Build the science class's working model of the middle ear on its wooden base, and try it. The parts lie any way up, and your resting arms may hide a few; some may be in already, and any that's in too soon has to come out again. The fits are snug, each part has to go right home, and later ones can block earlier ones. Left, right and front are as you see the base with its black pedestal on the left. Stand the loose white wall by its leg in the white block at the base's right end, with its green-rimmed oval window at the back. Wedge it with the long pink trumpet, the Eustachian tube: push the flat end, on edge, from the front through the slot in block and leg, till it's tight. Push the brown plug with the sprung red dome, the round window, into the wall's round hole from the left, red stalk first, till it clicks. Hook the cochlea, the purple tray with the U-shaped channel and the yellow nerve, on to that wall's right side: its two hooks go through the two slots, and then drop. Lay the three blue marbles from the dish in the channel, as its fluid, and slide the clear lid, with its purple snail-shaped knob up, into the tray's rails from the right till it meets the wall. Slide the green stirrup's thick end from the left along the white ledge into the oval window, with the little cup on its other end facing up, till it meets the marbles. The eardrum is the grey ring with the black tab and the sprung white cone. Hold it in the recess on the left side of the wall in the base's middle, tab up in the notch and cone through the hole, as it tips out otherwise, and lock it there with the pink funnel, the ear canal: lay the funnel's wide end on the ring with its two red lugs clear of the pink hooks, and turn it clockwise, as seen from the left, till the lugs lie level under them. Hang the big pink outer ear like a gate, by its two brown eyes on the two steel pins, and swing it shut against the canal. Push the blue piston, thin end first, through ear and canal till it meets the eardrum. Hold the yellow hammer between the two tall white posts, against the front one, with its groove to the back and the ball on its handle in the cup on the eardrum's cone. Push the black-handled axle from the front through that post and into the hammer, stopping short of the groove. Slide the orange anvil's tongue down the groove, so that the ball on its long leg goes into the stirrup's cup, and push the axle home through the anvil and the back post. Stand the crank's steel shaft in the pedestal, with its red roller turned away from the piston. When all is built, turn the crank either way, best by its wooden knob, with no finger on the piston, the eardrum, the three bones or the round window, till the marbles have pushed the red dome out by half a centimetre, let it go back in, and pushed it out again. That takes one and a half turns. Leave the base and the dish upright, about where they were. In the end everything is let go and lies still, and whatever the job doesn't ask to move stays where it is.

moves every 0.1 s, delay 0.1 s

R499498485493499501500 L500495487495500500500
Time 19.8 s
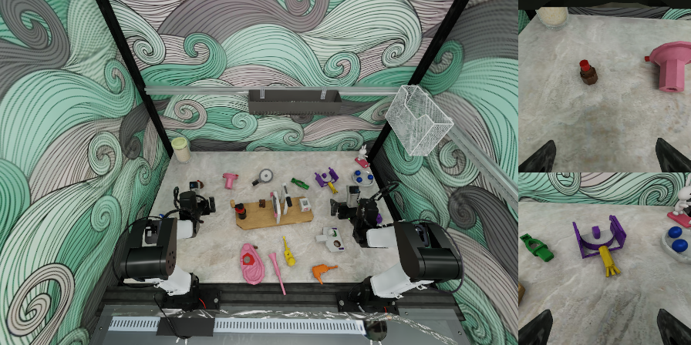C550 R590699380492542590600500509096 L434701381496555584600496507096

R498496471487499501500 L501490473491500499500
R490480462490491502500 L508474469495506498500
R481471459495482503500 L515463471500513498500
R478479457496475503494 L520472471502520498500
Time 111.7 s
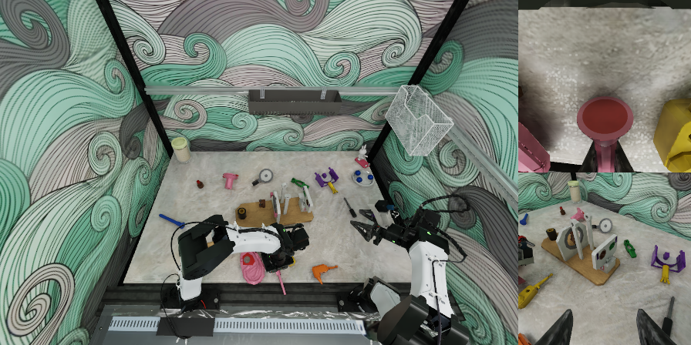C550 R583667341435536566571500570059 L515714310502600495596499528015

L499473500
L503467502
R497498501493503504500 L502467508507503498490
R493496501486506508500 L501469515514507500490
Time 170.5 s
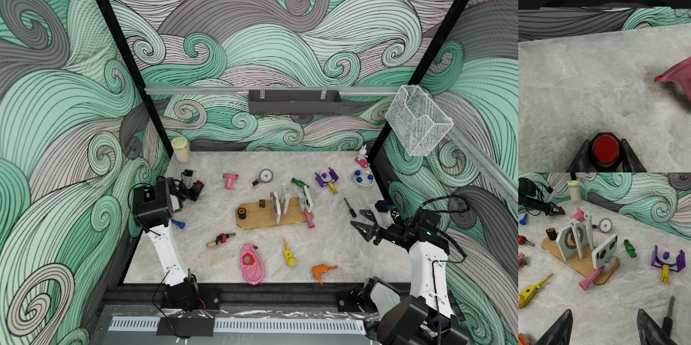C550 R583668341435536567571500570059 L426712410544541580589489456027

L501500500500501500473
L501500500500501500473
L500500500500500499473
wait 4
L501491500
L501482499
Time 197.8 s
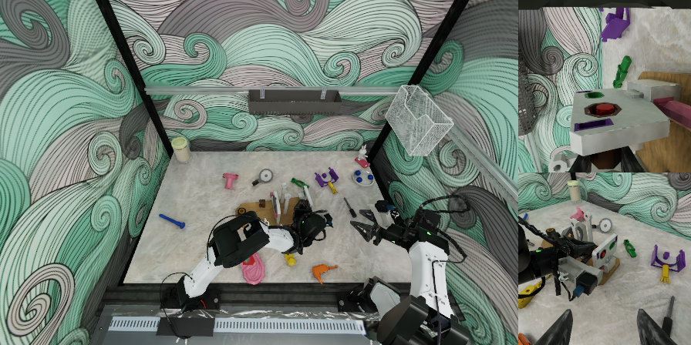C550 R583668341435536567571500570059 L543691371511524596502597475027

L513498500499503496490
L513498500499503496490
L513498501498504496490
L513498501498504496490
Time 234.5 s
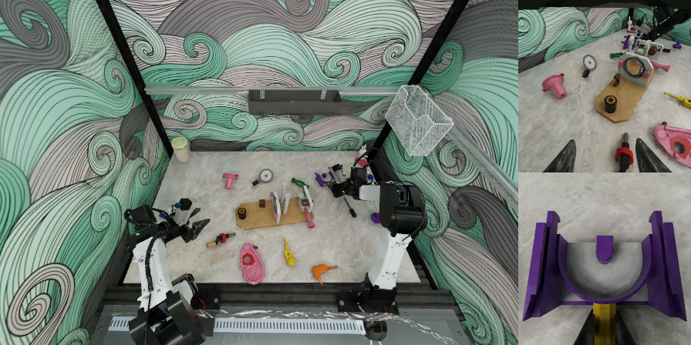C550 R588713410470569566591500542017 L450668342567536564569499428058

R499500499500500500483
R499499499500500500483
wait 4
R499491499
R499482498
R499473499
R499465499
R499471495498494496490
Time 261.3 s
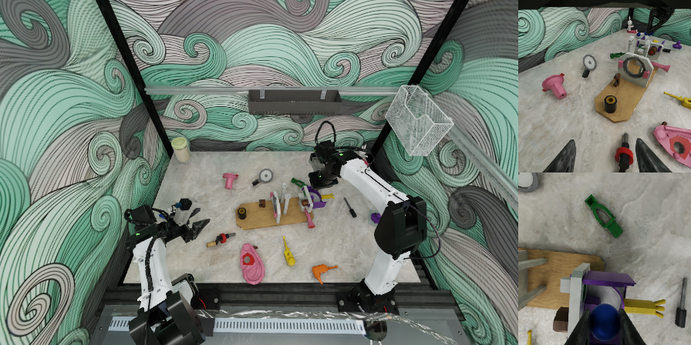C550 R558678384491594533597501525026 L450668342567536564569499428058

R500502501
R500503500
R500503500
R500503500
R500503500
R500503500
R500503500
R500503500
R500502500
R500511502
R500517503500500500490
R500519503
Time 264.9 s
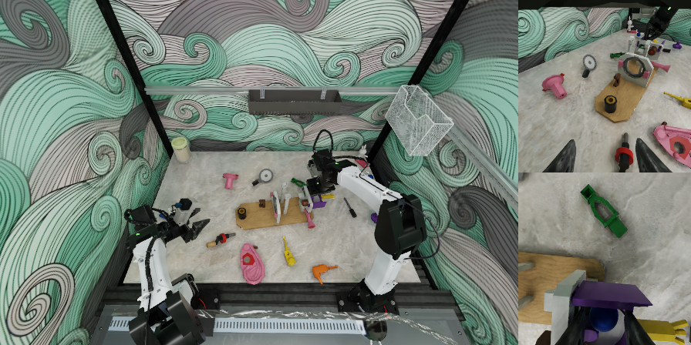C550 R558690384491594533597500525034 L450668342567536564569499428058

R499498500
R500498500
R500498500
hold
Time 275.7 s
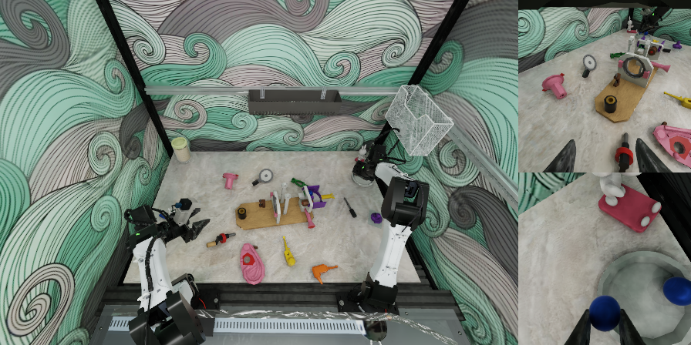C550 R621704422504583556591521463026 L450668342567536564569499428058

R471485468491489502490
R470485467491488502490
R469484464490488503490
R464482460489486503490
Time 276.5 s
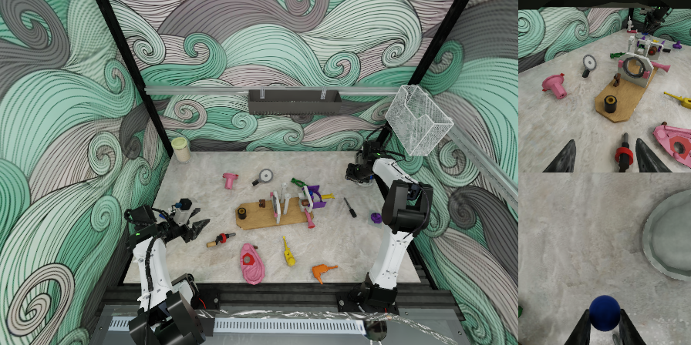C550 R605698408490591541596521479026 L450668342567536564569499428058

R462478459489486504490
R461475459490485504490
R462473461491485504490
R463471462492485504490
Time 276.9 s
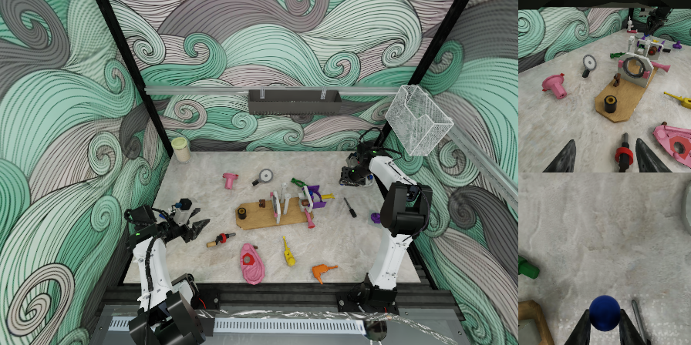C550 R593695398481595526597522490026 L450668342567536564569499428058

R462470463492485504490
R463471463492486504490
R463471462491485504490
R463472460491485504490
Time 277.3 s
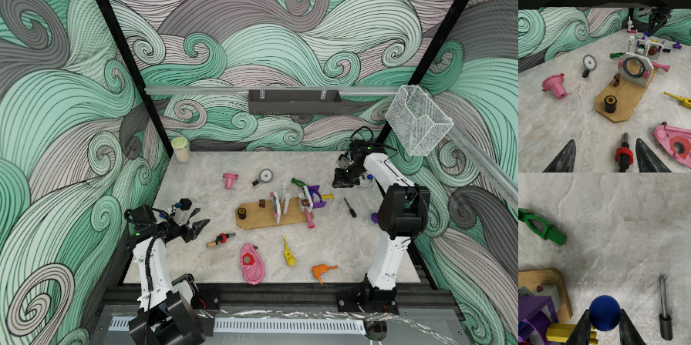C550 R581690390476596515597524501026 L450668342567536564569499428058

R465472461491486505490
R466474461491486505490
R470474464492487504490
R474477467493489504490
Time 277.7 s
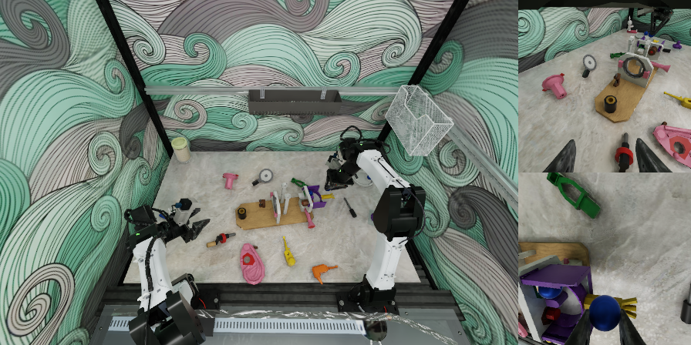C550 R571685383471596505595528513026 L450668342567536564569499428058

R478480470494491504490
R485483475495493503490
R488484478496494503490
R489484480497495503490
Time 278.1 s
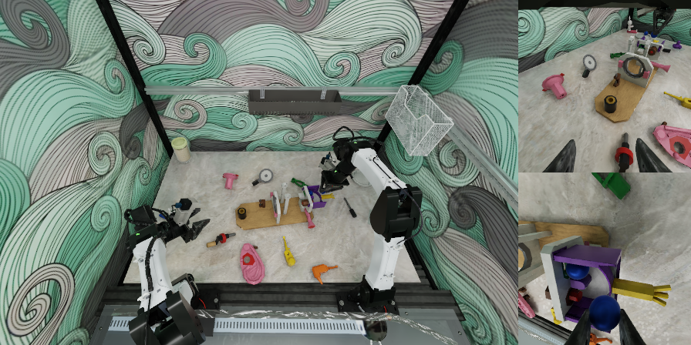C550 R565683378469595498594530518026 L450668342567536564569499428058

R489485481497495503490
R489486481497495502490
R490485482497495502490
R491486482497495502490
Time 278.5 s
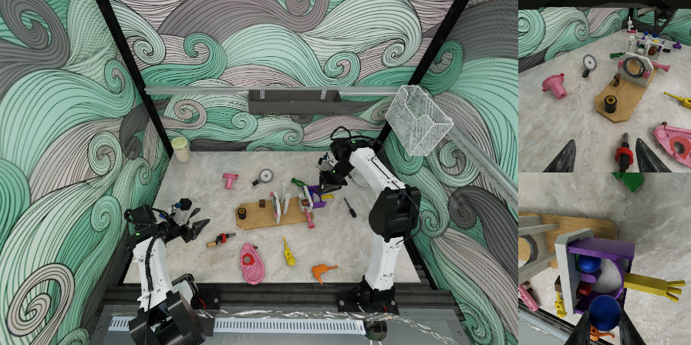C550 R563681376469595495593531521026 L450668342567536564569499428058

R491487482497496502490
R493489483497497502490
R495490485497497502490
R497490487498498502490
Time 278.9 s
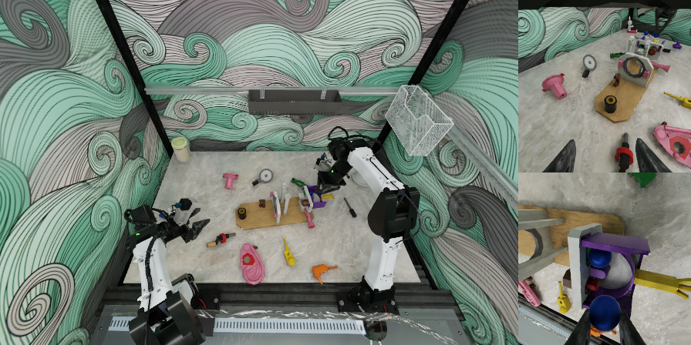C550 R561680375469595494592532522026 L450668342567536564569499428058

R498490488498498502490
R498491488498498502490
R498491488498498502490
R498491490
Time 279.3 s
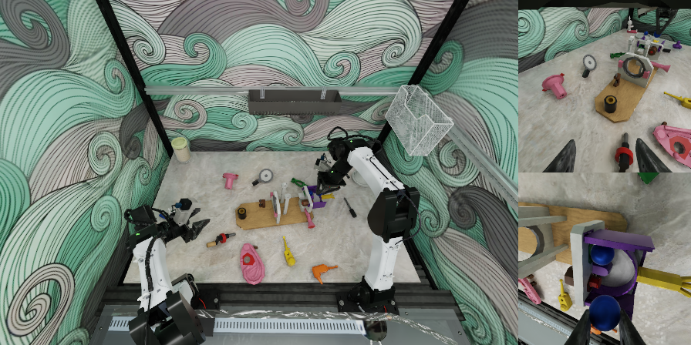C550 R561680374468594491592533523026 L450668342567536564569499428058

R499492493
R499493495
R499496498
hold
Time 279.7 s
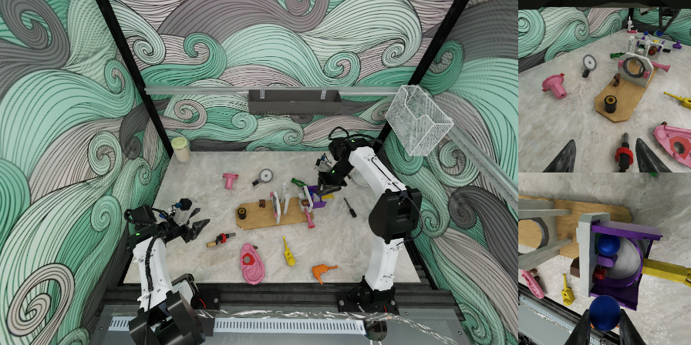C550 R560678372467594491591534523026 L450668342567536564569499428058

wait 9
R500509503
R500516504501501500490
R500520505
R500521502
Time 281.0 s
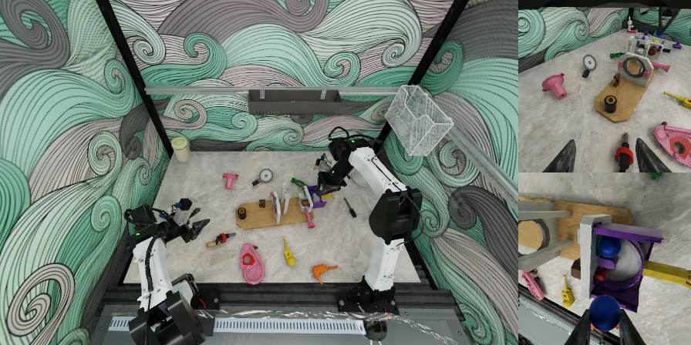C550 R560679372467594491591534524026 L450668342567536564569499428058

R500516502
R501514500
R501512499500501500490
R501510500
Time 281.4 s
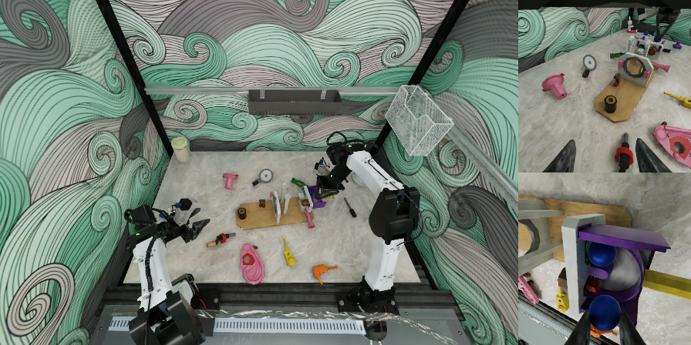C550 R560685372467594490591534523026 L450668342567536564569499428058

R501508500
R501509500
R501507499
R501504500
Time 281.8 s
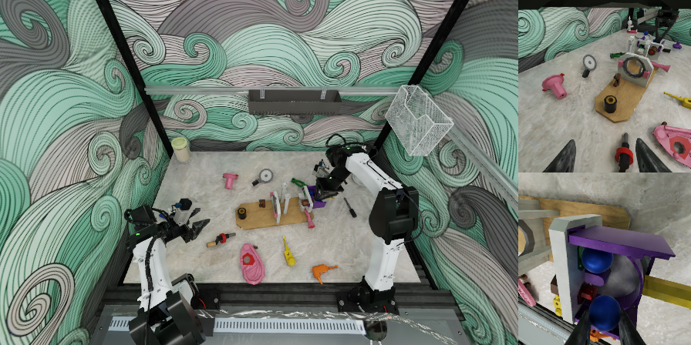C550 R560687372467594491591534523026 L450668342567536564569499428058

R501502499
R501501499
R501501498
R501501498
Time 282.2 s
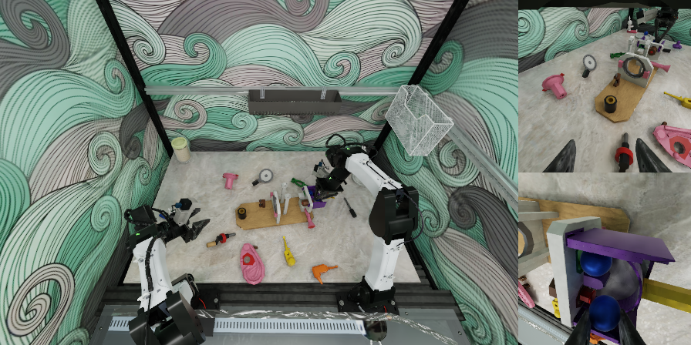C550 R560688372467594491591534524026 L450668342567536564569499428058

R501501498
hold
hold
R501498500
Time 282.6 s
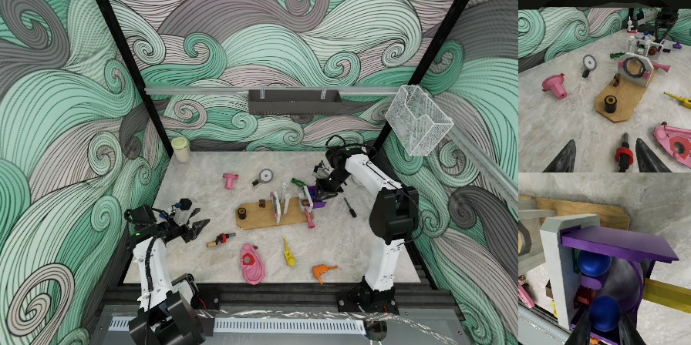C550 R560688372467594491591534523026 L450668342567536564569499428058

hold
hold
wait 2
R500501500499500500514
R500500500499500500508
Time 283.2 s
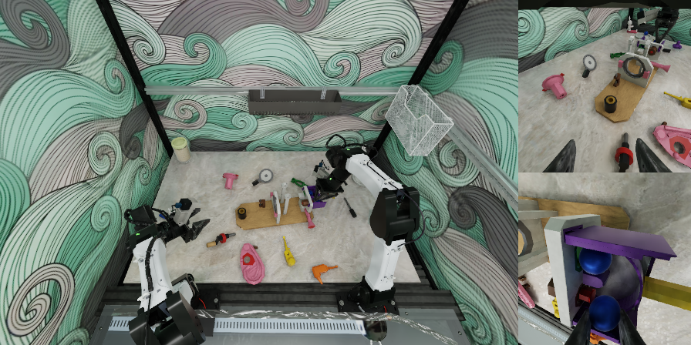C550 R560688372467594492591534523027 L450668342567536564569499428058

R500500500499500500506
hold
hold
hold
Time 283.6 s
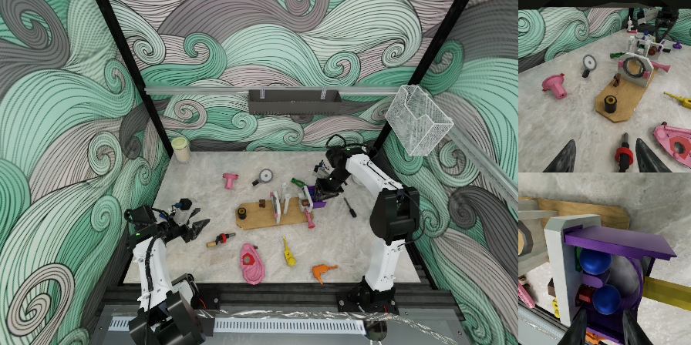C550 R560688372467594492591534523034 L450668342567536564569499428058

hold
hold
hold
hold
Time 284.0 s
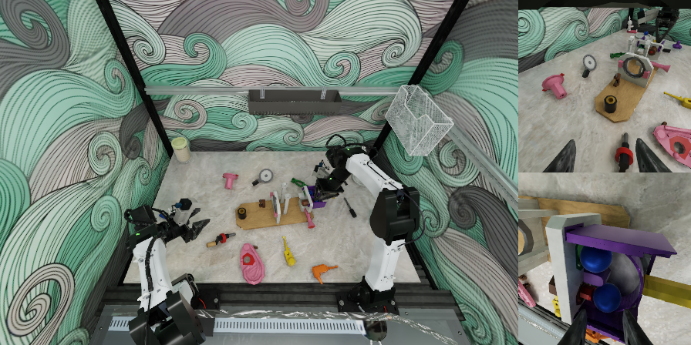C550 R560687372467594491591534523034 L450668342567536564569499428058

R500502500
R500503500
R500503500
R500503500
R500503500
R500503500
R500503500
R500502500
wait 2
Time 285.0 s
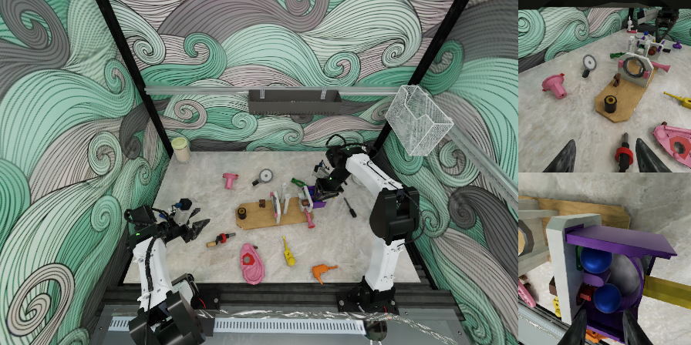C550 R560688372467594491591535523034 L450668342567536564569499428058

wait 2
R500497500
R500493500
R500489500
R500486500
R500484497
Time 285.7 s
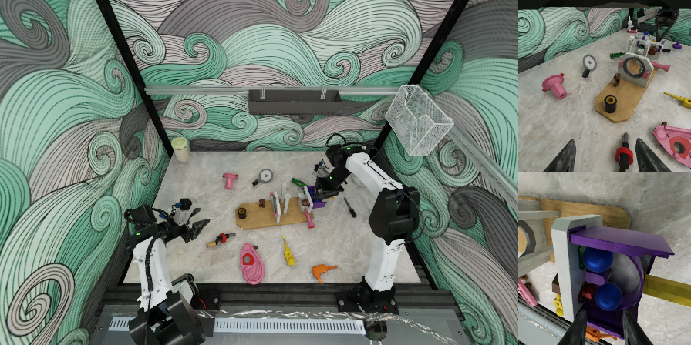C550 R560686372467594492591534523034 L450668342567536564569499428058

R501484495
R501478496
R500472498
R513482507502502497500
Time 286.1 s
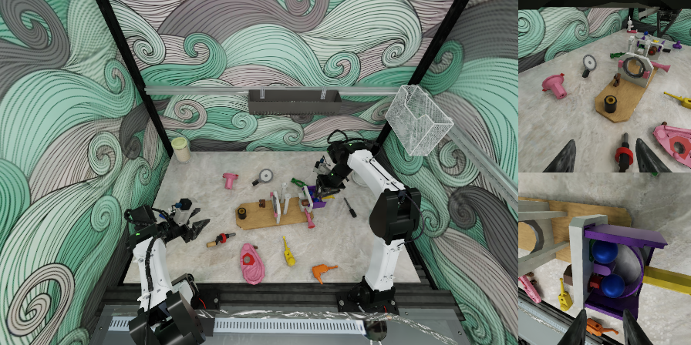C550 R560681373466594492591534523034 L450668342567536564569499428058

R526496511503505493500
R531508511502506492500
R538512517503508490500
R539513522505508489500
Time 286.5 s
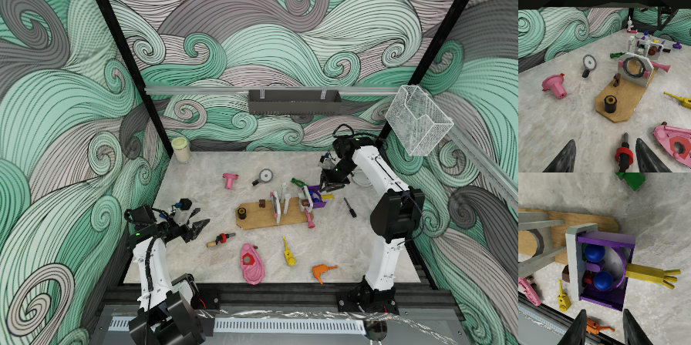C550 R565678376469595497593531520034 L450668342567536564569499428058

R541515526506509488500
R533512521506507489500
R534510522506508489500
R537510524507509489500
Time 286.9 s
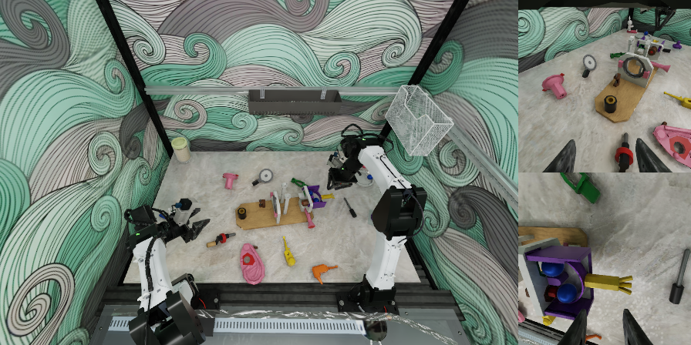C550 R576682382478597503597522513034 L450668342567536564569499428058

R542512527507510488500
R534510522506508490500
R534508523506508490500
R536507525507509490500
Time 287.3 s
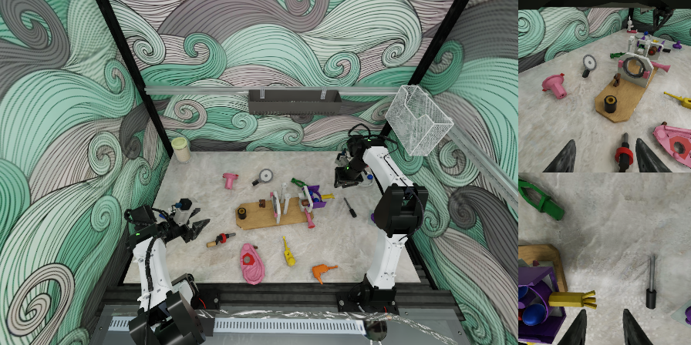C550 R586685387485599507599515506034 L450668342567536564569499428058

R542508528508510489500
R546509530508511488504
R548508531509512487500
R547507532509512487500
